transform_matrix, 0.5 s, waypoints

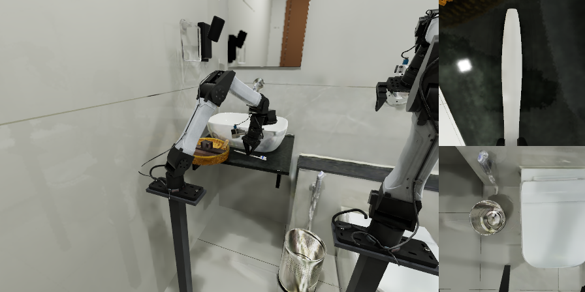R 282 -350 307, 47 2 -88, 2 -100 -2, 95. L 353 129 41, 4 18 -98, 96 -27 -1, 10. Camera -502 -73 429, 86 36 -38, 39 -92 0
right matrix: 0.882 0.016 0.472 0.282 0.006 -1.000 0.022 -0.350 0.472 -0.016 -0.881 0.307; gripper: 0.095
left matrix: 0.265 0.963 0.039 0.353 0.947 -0.268 0.177 0.129 0.181 -0.010 -0.983 0.041; gripper: 0.010

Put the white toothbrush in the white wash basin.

left matrix: 0.262 0.964 0.039 0.350 0.950 -0.264 0.165 0.122 0.169 -0.006 -0.986 0.019; gripper: 0.007
